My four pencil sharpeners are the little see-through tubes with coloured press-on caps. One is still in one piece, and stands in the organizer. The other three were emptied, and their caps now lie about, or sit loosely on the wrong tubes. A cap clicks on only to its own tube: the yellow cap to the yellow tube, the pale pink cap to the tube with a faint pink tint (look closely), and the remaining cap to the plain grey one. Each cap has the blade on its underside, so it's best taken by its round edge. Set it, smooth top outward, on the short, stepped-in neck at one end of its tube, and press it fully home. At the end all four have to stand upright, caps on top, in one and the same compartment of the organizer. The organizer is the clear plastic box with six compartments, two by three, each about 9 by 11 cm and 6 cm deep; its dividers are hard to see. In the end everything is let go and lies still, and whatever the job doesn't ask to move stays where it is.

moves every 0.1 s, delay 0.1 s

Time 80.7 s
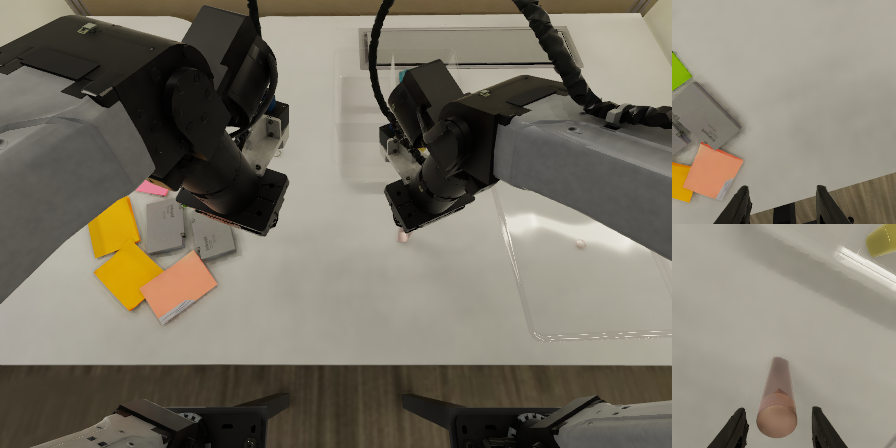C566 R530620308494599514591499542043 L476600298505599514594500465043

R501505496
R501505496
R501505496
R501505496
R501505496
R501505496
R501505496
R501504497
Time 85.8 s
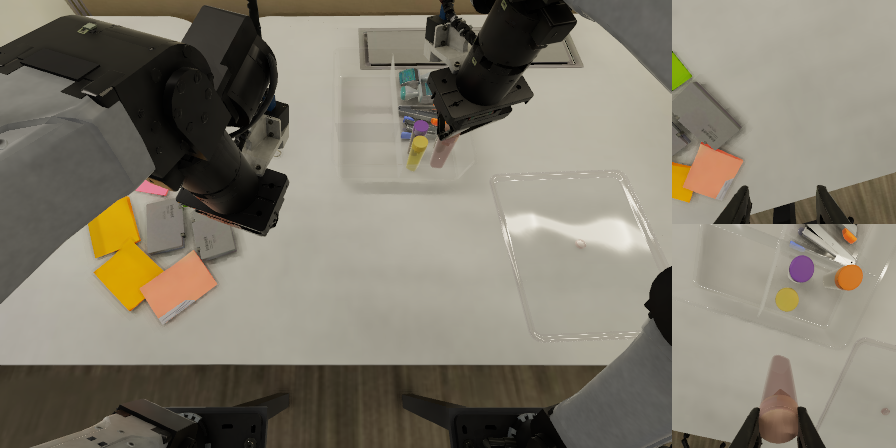C566 R543596332497599512596499529025 L476600298505599514594500465043

R526499535499506500490
R519498522499504500490
R515497514499503500490
R511497507
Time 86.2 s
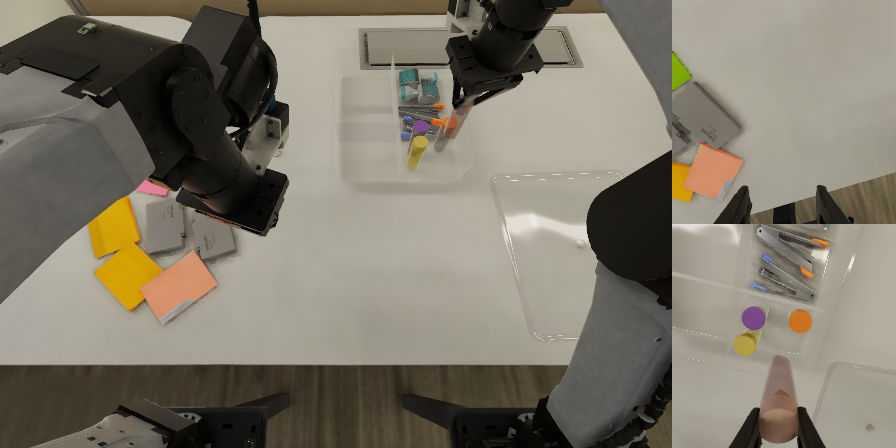C566 R549597344498599514597499523025 L476600298505599514594500465043

R509496507500501500490
R507496504
R505496502
R504496500
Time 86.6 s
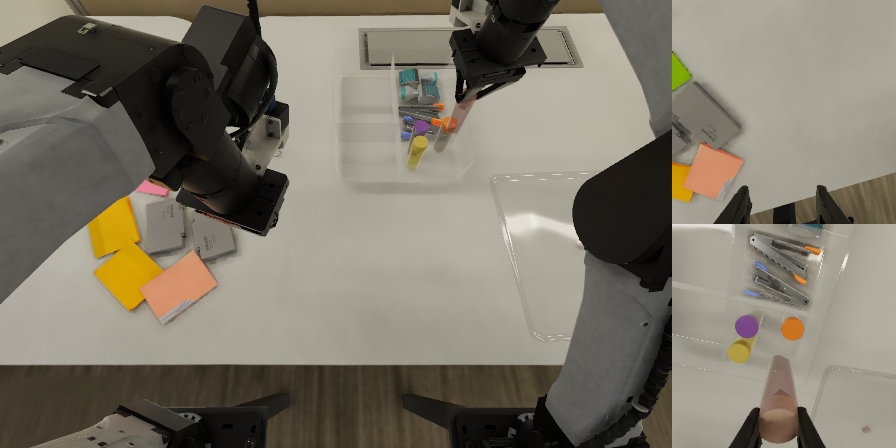C566 R550596346498599514597499523025 L476600298505599514594500465043

R504497500
R504497500
R504497500
R504497500
